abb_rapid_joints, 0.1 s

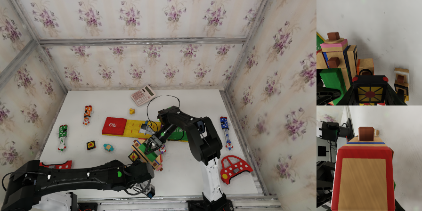R joints 27 122 87 -75 -57 -37, 238 -23 96, -53 67 -52, 51 -24 -83, 52. L joints -76 85 55 -39 -25 68, 150 12 97, 49 -21 -84, -51 71 -48, 42. Camera -126 -59 878, 65 -2 -76, -2 -100 1
T_ROB_R: MoveAbsJ [26.8,121.7,86.9,-74.7,-57.0,-36.7], vmax, fine, tool0;
T_ROB_R: g_MoveTo 51.8;
T_ROB_L: MoveAbsJ [-75.5,85.2,55.2,-39.3,-24.9,68.3], vmax, fine, tool0;
T_ROB_L: g_MoveTo 42.4;

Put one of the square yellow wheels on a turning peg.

T_ROB_R: g_MoveTo 10.6;
T_ROB_L: MoveAbsJ [-75.6,84.7,55.1,-38.2,-25.8,67.9], vmax, fine, tool0;
T_ROB_L: g_MoveTo 0.0;
